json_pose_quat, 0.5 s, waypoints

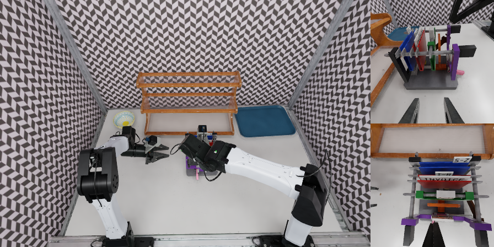R 306 16 183, 63 6 -77, 2 -100 -6, 0. L 351 163 121, 8 -96 -27, -99 -6 -8, 33. Camera -104 64 875, 64 1 -77, -1 -100 -2
{"right": {"position": [0.306, 0.016, 0.183], "rotation": [0.032, -0.941, -0.001, -0.336], "gripper": 0.000}, "left": {"position": [0.351, 0.163, 0.121], "rotation": [0.388, 0.563, -0.566, 0.461], "gripper": 0.033}}

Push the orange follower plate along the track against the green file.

{"right": {"position": [0.315, 0.011, 0.144], "rotation": [0.023, -0.957, 0.007, -0.290]}, "left": {"rotation": [0.389, 0.563, -0.565, 0.461]}}
